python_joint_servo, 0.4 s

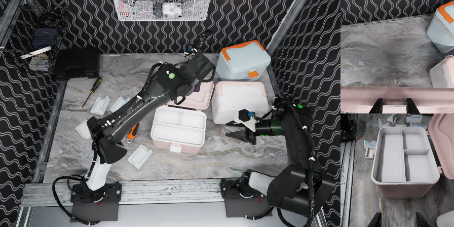R joints -19 70 54 -87 -59 -104, 188 -218 203, 17 85 -51, 98 -20 0, 39. L joints -55 120 136 -68 -30 -33, 363 -60 294, 71 -13 -69, -19 -98 -1, 31. Camera -99 17 897, 46 -2 -89, -3 -100 1
right.servo_j([-0.335, 1.219, 0.950, -1.512, -1.024, -1.823])
right.gripper.move(0.039)
left.servo_j([-0.952, 2.097, 2.366, -1.191, -0.530, -0.582])
left.gripper.move(0.031)

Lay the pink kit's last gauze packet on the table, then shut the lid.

right.servo_j([-0.337, 1.226, 0.959, -1.576, -1.037, -1.888])
left.gripper.move(0.027)
